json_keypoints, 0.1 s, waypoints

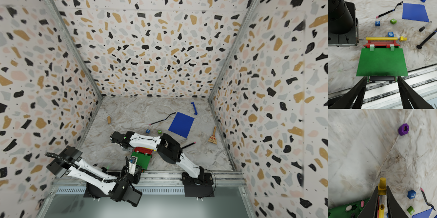R 217 168 45, 36 16 -92, 93 -15 34, 17. L 49 93 91, 74 -19 -64, -24 -97 2, 63. Camera -133 -52 872, 64 -3 -76, 0 -100 4
{"right": {"points": [173.7, 149.3, 155.2, 199.9, 171.2, 38.7, 233.8, 165.7, 51.0]}, "left": {"points": [-40.4, 115.8, 168.0, 38.6, 52.2, 91.5, 58.5, 133.1, 90.2]}}

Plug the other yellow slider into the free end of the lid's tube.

{"right": {"points": [174.0, 148.7, 155.2, 207.0, 170.3, 41.5, 225.7, 167.3, 48.1]}, "left": {"points": [-40.5, 116.6, 166.8, 43.8, 72.3, 90.5, 54.2, 114.4, 89.9]}}
